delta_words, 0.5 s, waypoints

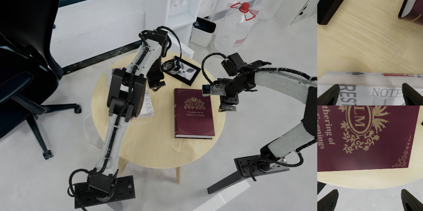R 331 806 484, -16 98 10, 2 -10 100, 94. L 42 808 571, 3 100 4, 27 3 -96, 94. Camera 879, 7 87 48, 100 -8 0

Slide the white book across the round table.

R down 1 near 1 tipaway 0 L down 4 near 11 tipnear 3 cw 2 tipleft 2
